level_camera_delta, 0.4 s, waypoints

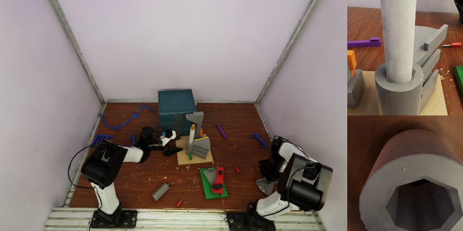R 473 844 287, 6 98 -18, 19 -18 -96, 32. L 31 752 435, 97 18 15, 15 -1 -99, 63. Camera 874, 0 77 64, 100 0 0

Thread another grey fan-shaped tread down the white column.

R500500499499500500468 L500500500500500500501
